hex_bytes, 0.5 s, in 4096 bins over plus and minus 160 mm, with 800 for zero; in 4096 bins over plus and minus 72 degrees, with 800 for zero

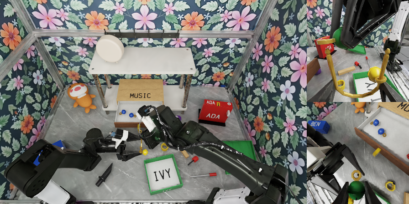R -33 632 360, -59 70 39, 68 18 71, 25. L -56 700 345, 100 1 1, 1 0 -100, 68. Camera 883, 1 76 65, 100 -1 0

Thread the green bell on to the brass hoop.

7F08207F77D87F87EAD8D7FC7EE7F67FE8017FC64C
